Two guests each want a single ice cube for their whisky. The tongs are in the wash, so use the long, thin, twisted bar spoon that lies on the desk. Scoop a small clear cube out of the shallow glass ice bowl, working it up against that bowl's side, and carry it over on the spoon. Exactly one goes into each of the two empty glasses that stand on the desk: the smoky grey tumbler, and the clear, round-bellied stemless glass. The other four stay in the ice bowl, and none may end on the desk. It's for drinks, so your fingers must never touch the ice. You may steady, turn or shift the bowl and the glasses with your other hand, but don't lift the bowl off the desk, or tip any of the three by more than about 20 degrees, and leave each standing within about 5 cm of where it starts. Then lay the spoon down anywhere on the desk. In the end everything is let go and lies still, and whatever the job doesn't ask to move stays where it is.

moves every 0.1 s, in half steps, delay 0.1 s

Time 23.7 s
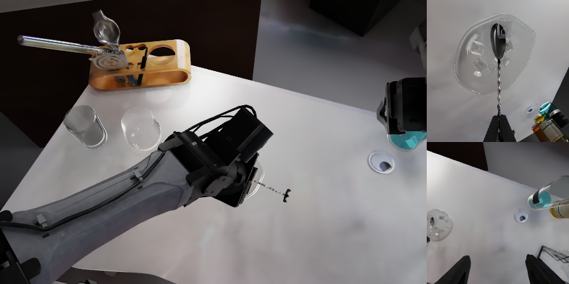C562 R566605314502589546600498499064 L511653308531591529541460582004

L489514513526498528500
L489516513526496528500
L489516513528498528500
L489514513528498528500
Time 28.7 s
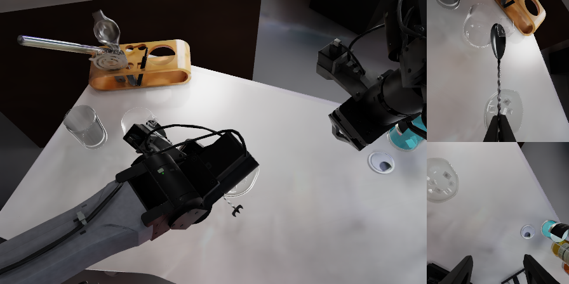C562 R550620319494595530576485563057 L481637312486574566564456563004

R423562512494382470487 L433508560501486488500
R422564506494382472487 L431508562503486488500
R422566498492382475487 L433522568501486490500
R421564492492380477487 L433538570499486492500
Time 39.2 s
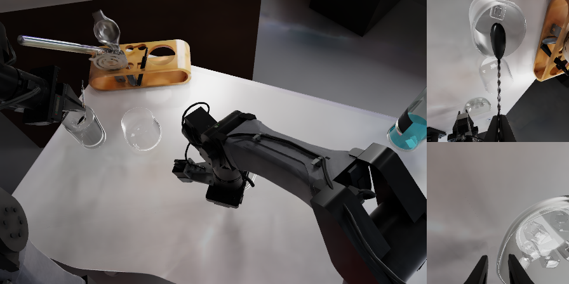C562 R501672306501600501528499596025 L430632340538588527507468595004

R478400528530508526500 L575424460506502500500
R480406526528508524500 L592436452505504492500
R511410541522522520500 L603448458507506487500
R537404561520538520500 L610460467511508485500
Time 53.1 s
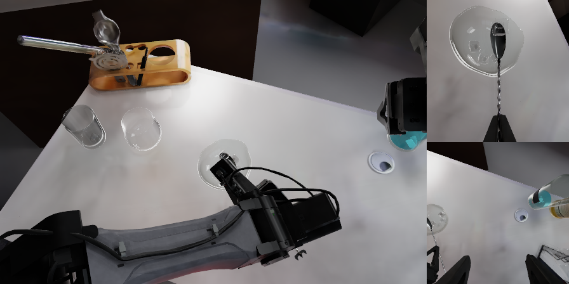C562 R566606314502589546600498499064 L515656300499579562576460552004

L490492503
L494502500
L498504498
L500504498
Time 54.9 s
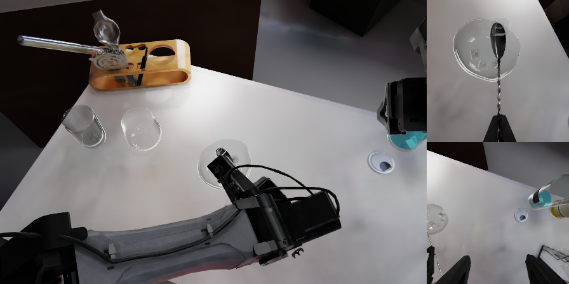C562 R566606314502589546600498499064 L513654300497577563577461551004

hold
L494490502
L482478505498498502500
L473466514
L463460519498494502500
L444458533496490502500
L433458540494486502500
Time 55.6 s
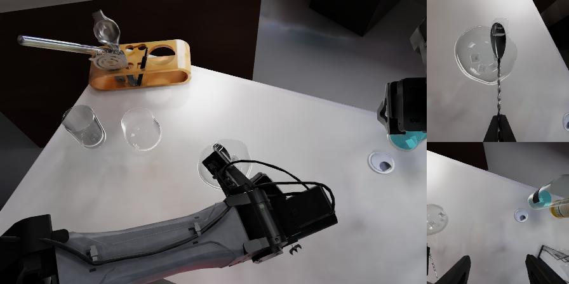C562 R566606314502589546600498499064 L511650302498577564576460551004

L422462548494484502500
L414468553494482502500
L417476563498482498500
L419484569502482494500
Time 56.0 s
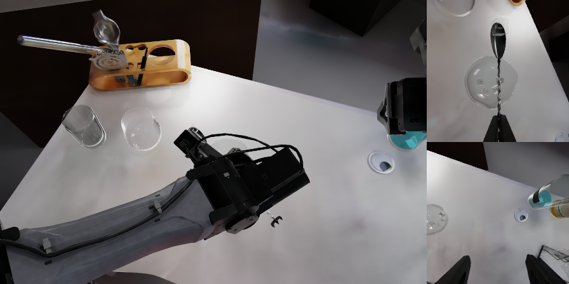C562 R566606314502589546600498499064 L500643311492576564569458559004

L419500569502482494500
L423508570501482492500
L433522564502484494500
L440530557500486496500
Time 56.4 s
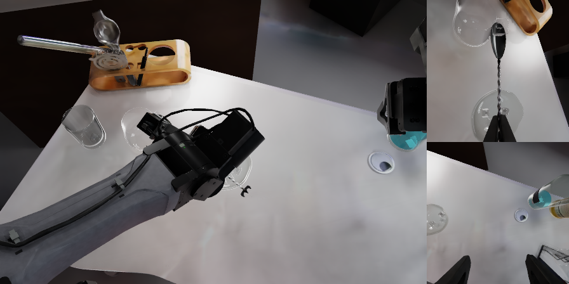C562 R566606314502589546600498499064 L484644321483576563560458568004

L455536544498490496500
L465538537498492498500
L476528528498494498500
L484518519498494498500
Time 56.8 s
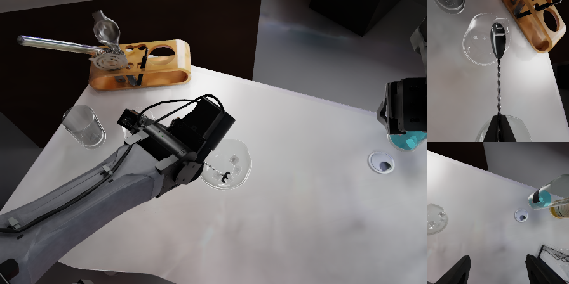C562 R566606314502589546600498499064 L474648327478576561555459572004

L495512516
L501512512
L503512512
L503512512
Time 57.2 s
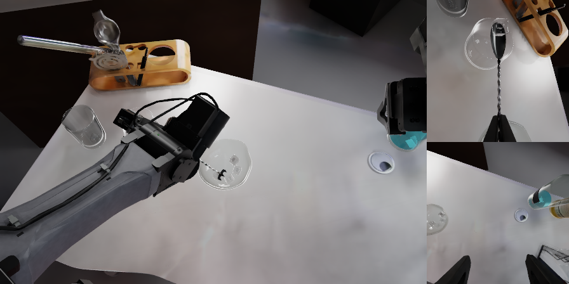C562 R566606314502589546600498499064 L473648328477576560554459573004

L503512512
L503512512
L503512510
L505506508
L504500506
L504496504
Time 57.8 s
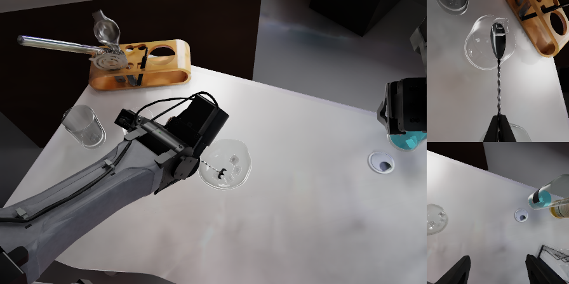C562 R566606314502589546600498499064 L473650328477577559554459574004

L502496502
L502496502
L502496502
L500496502
L502496502
L500496502
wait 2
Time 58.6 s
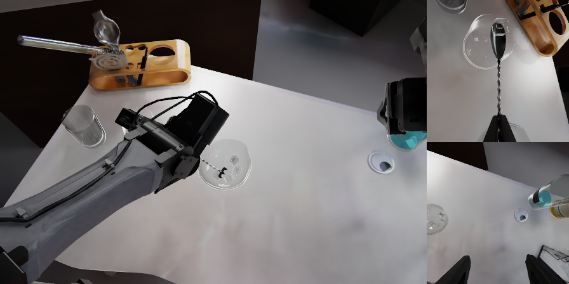C562 R566606314502589546600498499064 L473650329477577559553459574004

hold
L505494494493506493500
L513492487487512485500
L507488487482512477500
L499486486478510472500
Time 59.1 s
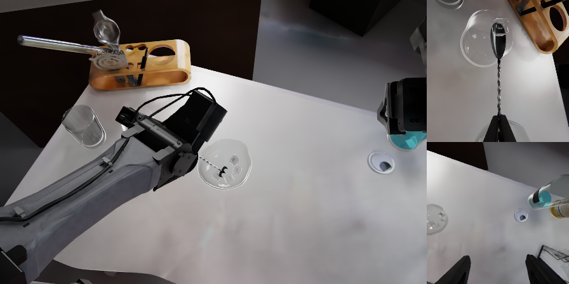C562 R566606314502589546600498499064 L474650329482580558553459574004

L491480487477508470500
L489476485477508468500
L493486483473508468500
L493494483469508468500
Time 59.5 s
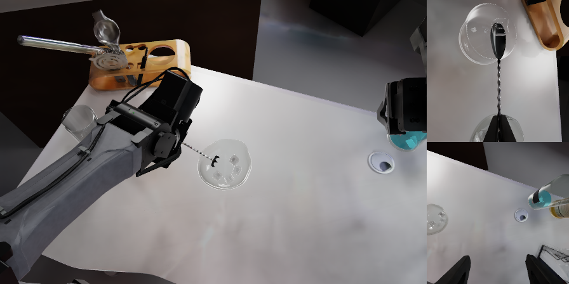C562 R566606314502589546600498499064 L471648331493586550548459578004

L495494482469508466500
L495496482469508466500
L497498482469508466500
L497500482469510466500
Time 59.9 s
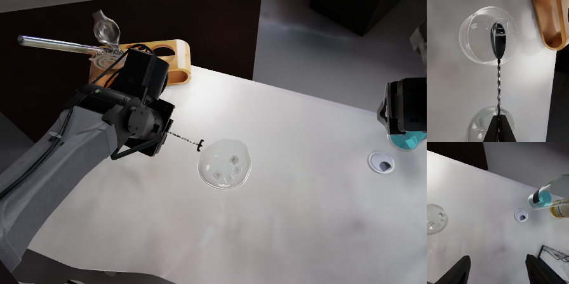C562 R566606314502589546600498499064 L468645333507591542541459582004

L497500482469510464500
L497498482471510462500
L497500484471508462500
L499500484471508462500
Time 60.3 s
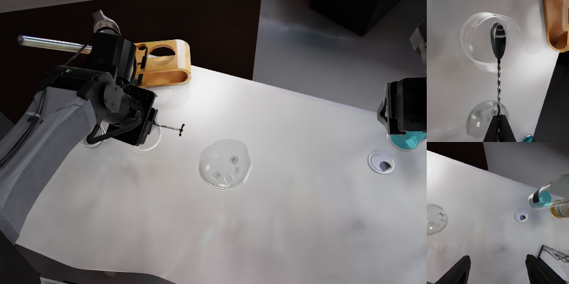C562 R566606314502589546600498499064 L463644336521592533535462586004

L497502488473508462500
L493502491473506462500
L491506493475504468500
L492508495478502472500
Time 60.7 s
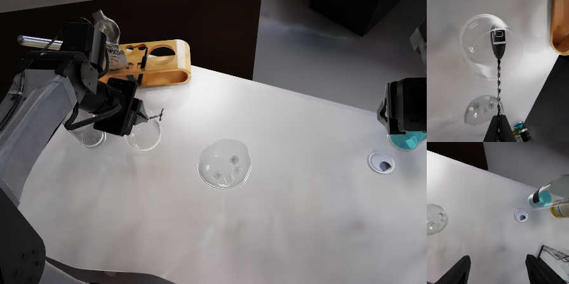C562 R567606314502589546600498499064 L458644339534590525528464589004

L497508492484500479500
L501504490489500485500
L507500485491500489500
L513500485493502491500
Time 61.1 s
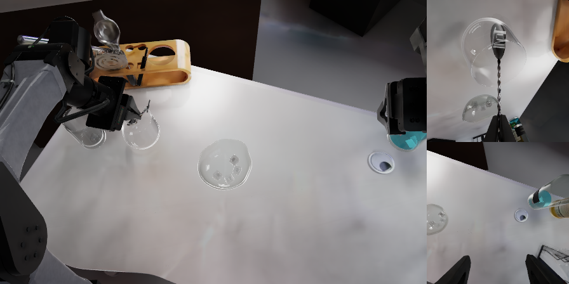C562 R567606314502589546600498499064 L455645341540589522525466591004

L513500483491502491500
L513502483491502491500
L513502483491502491500
L513502483491502491500
L511502485491502493500
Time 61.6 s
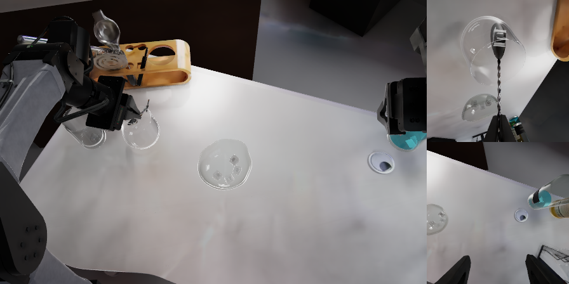C562 R567606314502589546600498499064 L455645341541589522524466591004

L509502487494502495500
L505502492
L502500496
hold
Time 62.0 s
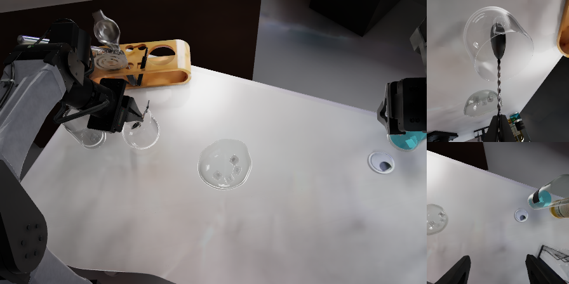C562 R567606314502589546600498499064 L456645340544588519524468592004

hold
hold
hold
hold
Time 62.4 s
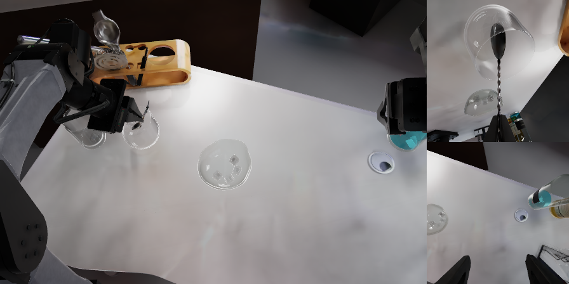C562 R567606314502589546600498499064 L456645339544588519524468592004

L505486492498498500500
L511474485498496500500
L516460477496494502500
L520448472496494504500
L522424470501496514500
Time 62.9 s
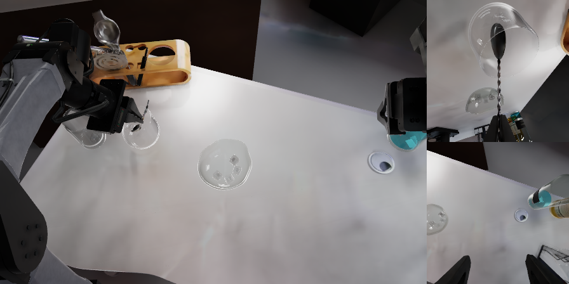C562 R567606314502589546600498499064 L457644338544588517523471593004

L523404466508496523500
L518398454517502543500
L511404441525504556500
L499440436530504568500
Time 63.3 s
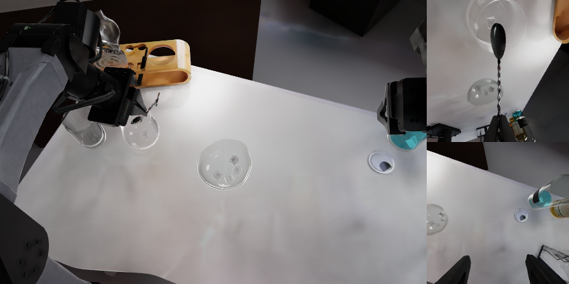C562 R567606314502589546600498499064 L462632335536591519530469590004

L487472443536502575500
L471522444535500579500
L463556445535496581500
L460578457538494579500
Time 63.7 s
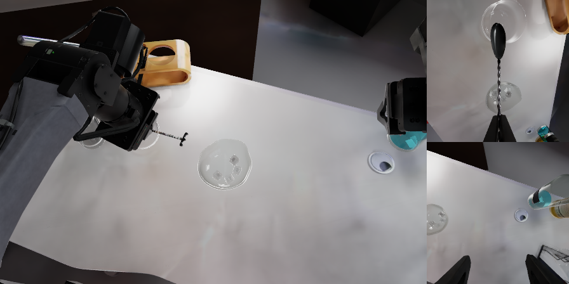C562 R567606314502589546600498499064 L465631321507596527549473583004

L463582469546494577500
L464598481548496570500
L465610487547498566500
L466604497544496553500
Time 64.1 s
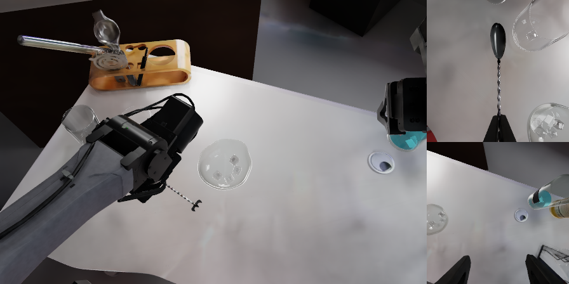C562 R567606314502589546600498499064 L462651309473590533563490577004

L472596502544496543500
L477580510539496531500
L481570510536498523500
L483550511532498518500
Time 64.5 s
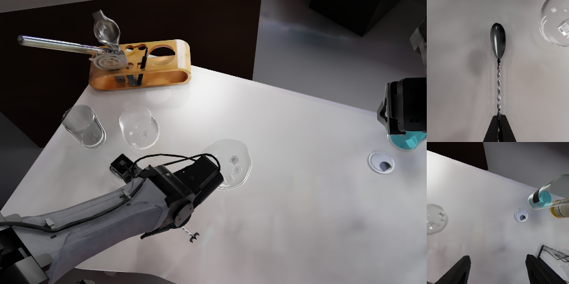C562 R567606314502589546600498499064 L458671304455580540567500575004

L485540509527500514500
L489520511523500510500
L491512507519500507500
L494506502514500503500
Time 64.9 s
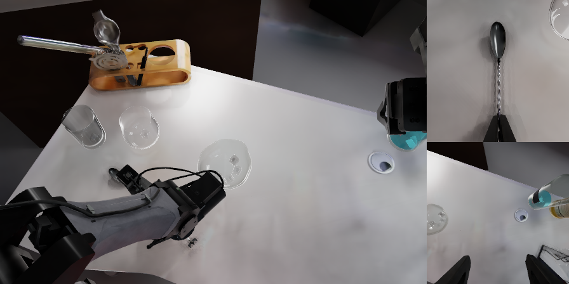C562 R567606314502589546600498499064 L456677304450575544567500574004

L494504498512500503500
L494504496510500503500
L494504496508500503500
L494504496508500503500
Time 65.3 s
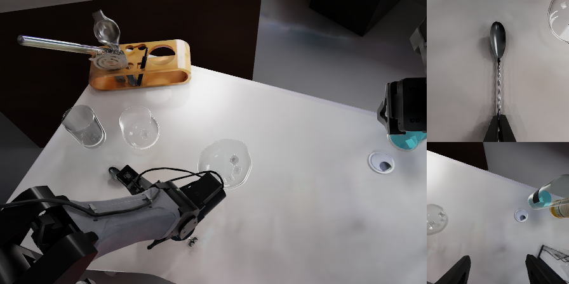C562 R567606314502589546600498499064 L456678305450574546567499575004

L494502496508500503500
L494502496506500504500
L494500498
L494500498
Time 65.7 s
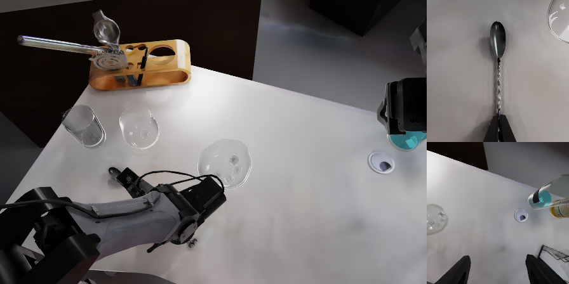C562 R567606314502589546600498499064 L456678304450572548567497574004

L496498498
L496498500
hold
hold
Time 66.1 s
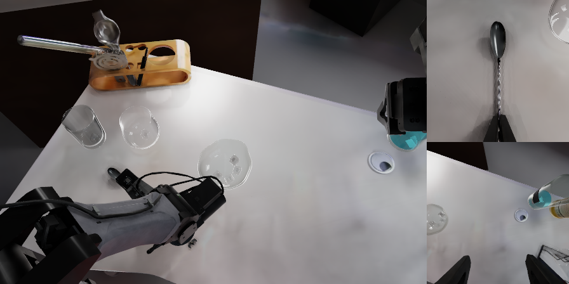C562 R567606314502589546600498499064 L456679304450572548566496575004

L498498500500500502515
L498498500500500502515
L498498500500500502511
hold
hold
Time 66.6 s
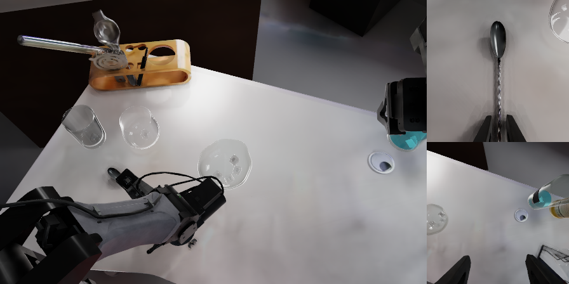C562 R567606314502589546600498499064 L456679304450572548566497575018

hold
L498490500500500502510
L498482500500500502510
L498454500500500500515
L500428502502500500510
L504402506504500498519
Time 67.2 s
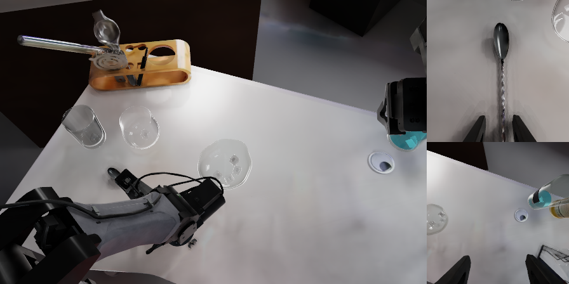C562 R567606314502589546600498499064 L455677303448572547566499575034

L506390505504500498514
L498404500500500502521
L494420495496500504515
L489448491496500504508
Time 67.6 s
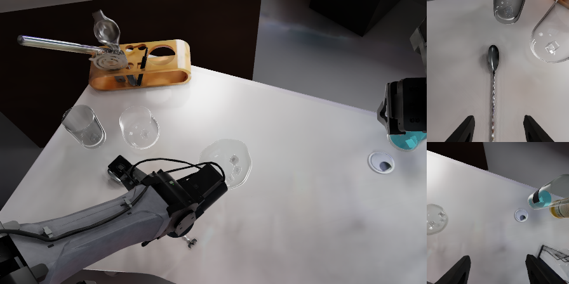C562 R567606314502589546600498499064 L457664305450572549566495575060

L491466493
L496476496
L500478500
L502478502
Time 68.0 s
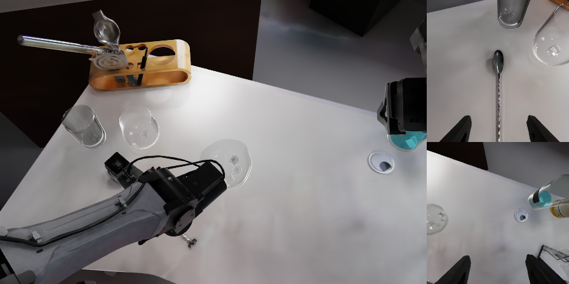C562 R567606314502589546600498499064 L455661304448571547566499575064

L502478504
L504480504
L502486504
L500494502
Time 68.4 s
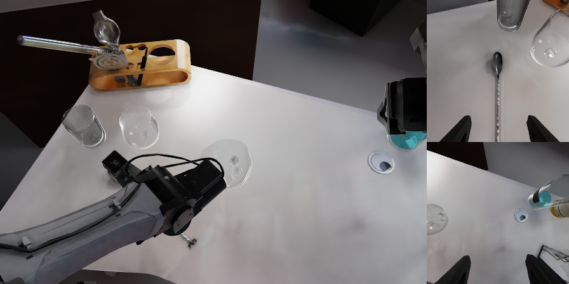C562 R567606314502589546600498499064 L456659304449571548566497575064

hold
hold
hold
hold
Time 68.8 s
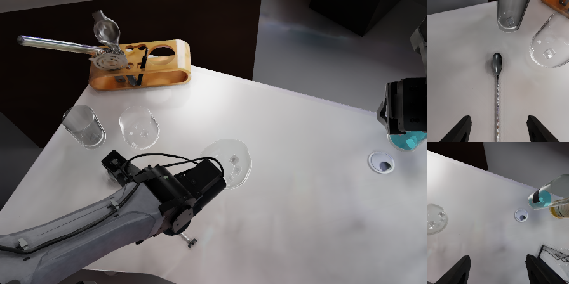C562 R567606314502589546600498499064 L456658304449571548566497575064

hold
hold
hold
hold
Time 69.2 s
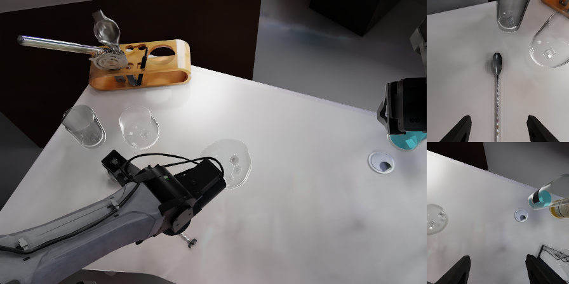C562 R567606314502589546600498499064 L456658304449571548566497575064

hold
hold
hold
hold
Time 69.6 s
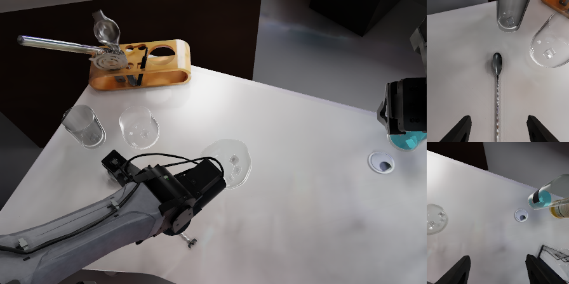C562 R567606314502589546600498499064 L456658304449571548566497575064

hold
hold
hold
hold
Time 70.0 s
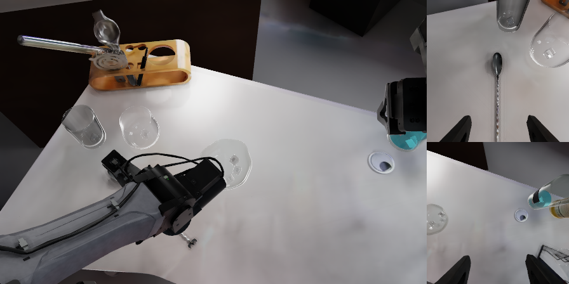C562 R567606314502589546600498499064 L456658304449571548566497575064

done
